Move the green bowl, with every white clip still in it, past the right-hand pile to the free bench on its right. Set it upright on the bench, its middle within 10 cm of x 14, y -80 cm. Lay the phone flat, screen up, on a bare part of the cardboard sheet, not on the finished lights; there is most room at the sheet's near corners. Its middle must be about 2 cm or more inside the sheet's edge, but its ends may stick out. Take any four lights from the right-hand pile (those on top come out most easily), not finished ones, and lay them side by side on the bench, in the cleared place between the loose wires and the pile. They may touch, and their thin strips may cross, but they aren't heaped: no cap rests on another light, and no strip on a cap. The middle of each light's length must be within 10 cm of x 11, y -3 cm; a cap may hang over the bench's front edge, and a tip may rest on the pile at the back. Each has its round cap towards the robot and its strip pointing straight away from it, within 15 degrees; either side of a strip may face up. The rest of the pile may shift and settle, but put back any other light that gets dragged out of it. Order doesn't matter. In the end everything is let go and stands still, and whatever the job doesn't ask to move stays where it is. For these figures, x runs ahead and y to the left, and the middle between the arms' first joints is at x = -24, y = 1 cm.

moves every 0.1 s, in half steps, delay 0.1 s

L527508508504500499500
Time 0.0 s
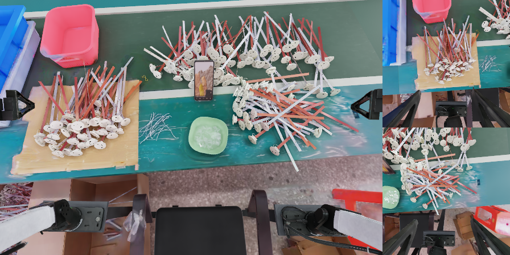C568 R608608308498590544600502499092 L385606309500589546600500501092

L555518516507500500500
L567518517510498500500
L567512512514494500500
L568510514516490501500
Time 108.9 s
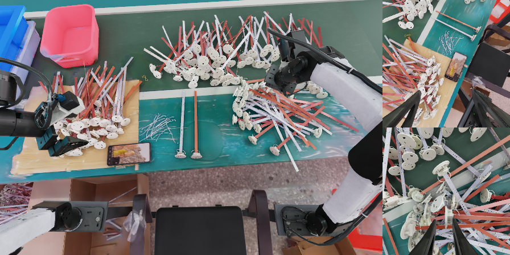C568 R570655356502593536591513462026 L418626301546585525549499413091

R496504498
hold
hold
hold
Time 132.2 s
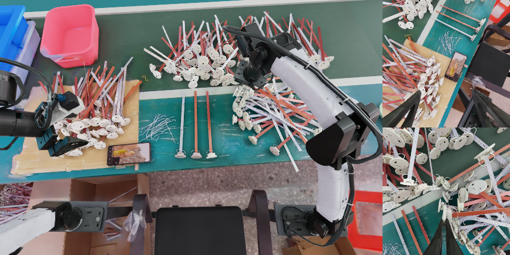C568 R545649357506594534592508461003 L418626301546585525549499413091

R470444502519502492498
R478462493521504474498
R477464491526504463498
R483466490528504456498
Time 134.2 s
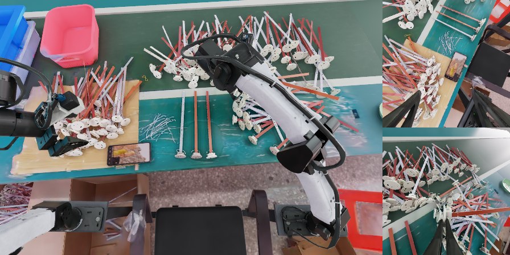C568 R541634354551564558585475453003 L418626301546585525549499413091

R493486497
R493486497
R493486497
R493486497
R493488497
R494488499
R494490499
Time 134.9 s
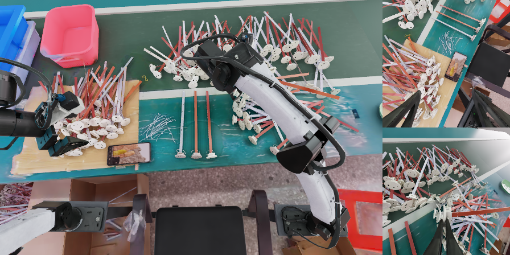C568 R541633353551563559585475453003 L418626301546585525549499413091

R494490499
R495490496
R493490497
R493490497
R494490499
R494490499
R494490499
R490494482499484498498
R487496467495470493498
R490488446489456488498
R487470439488448489498
R487470439486444487498
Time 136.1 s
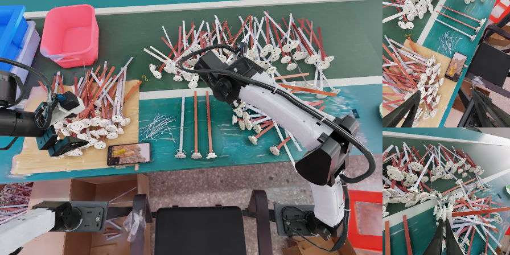C568 R539637350545562564589472465003 L418626301546585525549499413091

R485482440484442487498
R482494439481442484498
R481498440481440484498
R478498440483440485498
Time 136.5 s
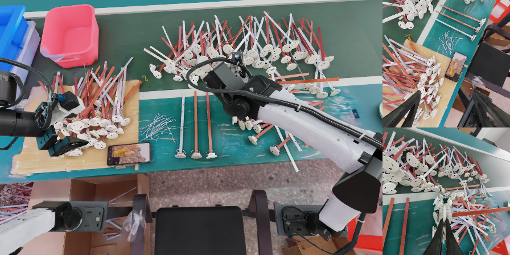C568 R538637342531564571593465491003 L418626301546585525549499413091

R478496440484440487498
R476494441483440490498
R475496442483440490498
R474498440484438491498
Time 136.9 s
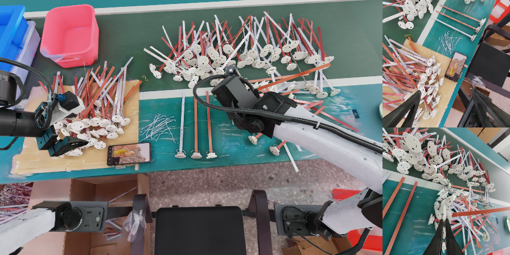C568 R536638333517568572589458519003 L418626301546585525549499413091

R472500439486438490498
R471500437486438490498
R470500438485438493498
R470500438485438493498
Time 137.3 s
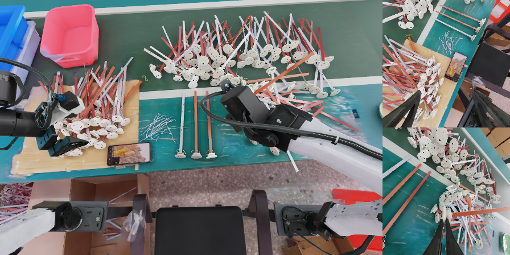C568 R534640325502573569577455545003 L418626301546585525549499413091

R469500437487436495498
R469498437487436495498
R467500435487436495498
R467500435487436495498
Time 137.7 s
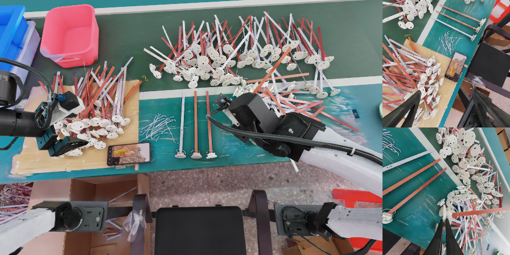C568 R532641317489578562559455567003 L418626301546585525549499413091

R470504431485436493498
R473504429484436494498
R473504429484436494498
R473510426483436497498
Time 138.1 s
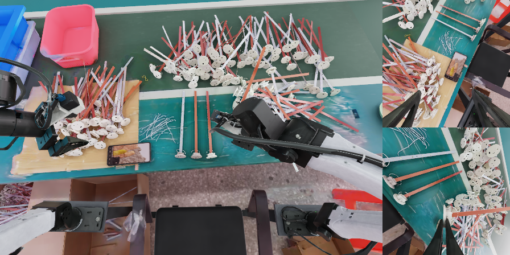C568 R530643310479583551536458583003 L418626301546585525549499413091

R472516424483436497498
R479536424480444499498
R484552428478452500498
R487552439481462504498
